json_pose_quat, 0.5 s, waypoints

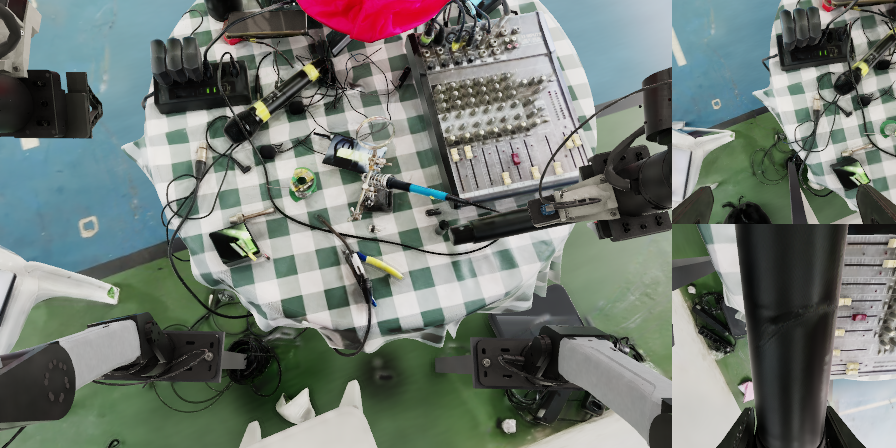R 198 -312 222, 16 -1 -99, 96 23 15, 43. L 272 356 312, 46 0 -89, 2 -100 1, 92. Camera -13 22 803, 29 0 -96, 2 -100 0
{"right": {"position": [0.198, -0.312, 0.222], "rotation": [0.065, 0.621, 0.780, 0.044], "gripper": 0.043}, "left": {"position": [0.272, 0.356, 0.312], "rotation": [0.001, 0.971, 0.009, 0.238], "gripper": 0.092}}

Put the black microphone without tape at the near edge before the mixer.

{"right": {"position": [0.166, -0.294, 0.164], "rotation": [0.067, 0.618, 0.782, 0.047], "gripper": 0.000}}
